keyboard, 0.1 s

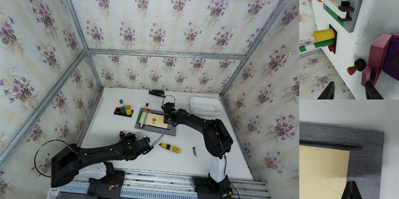R 161 828 509, 6 88 47, 99 0 -12, 0. L -117 784 348, -20 62 75, 11 78 -62, 46. Camera 889, 1 76 65, 100 -1 0

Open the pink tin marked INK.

L> a1 f2 w7 x1
